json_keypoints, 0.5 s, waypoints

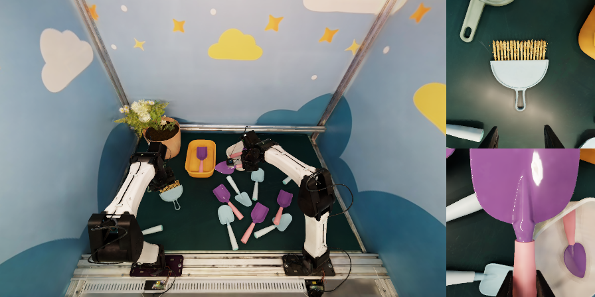R 423 -66 117, 31 20 -93, 93 14 34, 22. L 288 301 148, 19 0 -98, 47 -88 10, 43. Camera -116 70 872, 65 -3 -76, 0 -100 3
{"right": {"points": [385.4, -89.5, 228.2, 403.6, -68.9, 109.5, 442.4, -63.0, 123.8]}, "left": {"points": [264.6, 301.8, 265.7, 302.4, 273.9, 150.9, 272.8, 328.8, 144.9]}}

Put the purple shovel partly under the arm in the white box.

{"right": {"points": [522.2, -188.7, 221.3, 561.9, -162.8, 110.2, 580.4, -148.0, 123.7]}, "left": {"points": [264.5, 301.8, 265.9, 302.5, 273.4, 151.1, 272.6, 329.2, 145.1]}}
